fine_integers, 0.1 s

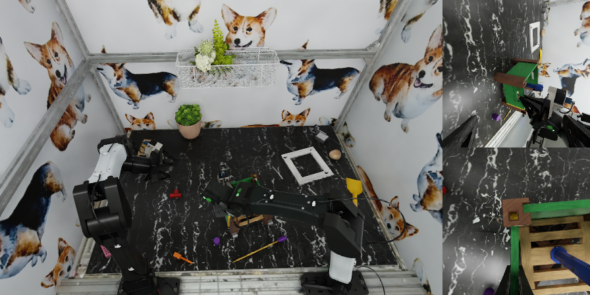R 254 44 114, 48 11 -87, 20 -98 -2, 8. L 354 236 200, 14 -86 -50, 2 -50 87, 94. Camera -130 61 891, 64 -1 -76, -3 -100 -1
25395,4371,11398,-29617,-2971,-7736,775,35410,23584,19997,20918,1112,1341,9373

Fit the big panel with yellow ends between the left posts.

25786,4520,11498,-29425,-3465,-7907,0,35396,23570,19997,20916,1097,1348,9400
